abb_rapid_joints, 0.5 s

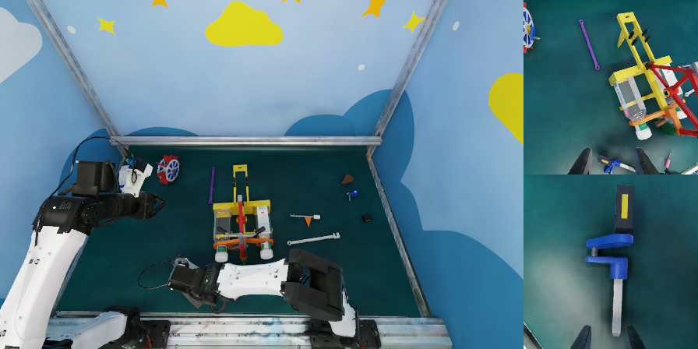R joints 80 112 76 -29 12 24, 127 131 41, 28 35 -89, 78 -63 0, 27. L joints -5 66 77 -63 20 0, 280 222 279, 55 -38 -74, -29 -92 26, 34. Camera -99 -61 871, 63 -1 -78, -1 -100 0
T_ROB_R: MoveAbsJ [79.8,112.3,76.5,-29.2,12.4,24.3], vmax, fine, tool0;
T_ROB_R: g_MoveTo 26.6;
T_ROB_L: MoveAbsJ [-5.1,65.8,77.3,-63.1,20.3,0.1], vmax, fine, tool0;
T_ROB_L: g_MoveTo 33.5;

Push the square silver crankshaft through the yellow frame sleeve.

T_ROB_R: MoveAbsJ [79.5,112.0,76.0,-26.4,14.8,25.2], vmax, fine, tool0;
T_ROB_R: g_MoveTo 27.1;
T_ROB_L: g_MoveTo 33.7;
